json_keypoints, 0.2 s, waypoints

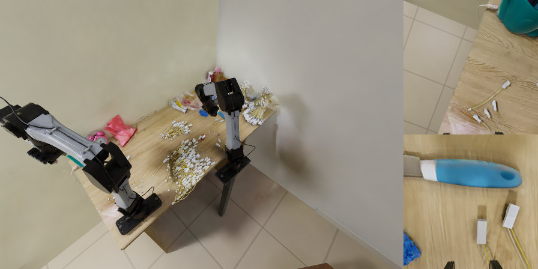R 370 -348 65, 9 -44 -90, -98 -21 0, 27. L 214 424 296, 27 22 -94, 63 -78 0, 33. Camera -354 126 829, 59 -31 -75, -47 -88 0
{"right": {"points": [358.6, -295.3, 172.3, 392.9, -342.6, 64.9, 346.8, -352.5, 64.9]}, "left": {"points": [180.7, 397.2, 408.0, 230.4, 403.2, 295.7, 196.8, 444.8, 295.8]}}

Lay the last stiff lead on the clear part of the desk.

{"right": {"points": [353.2, -300.4, 169.2, 386.5, -350.9, 62.8, 339.2, -360.1, 63.3]}, "left": {"points": [181.9, 397.0, 408.2, 231.2, 402.8, 295.8, 197.9, 444.1, 295.8]}}
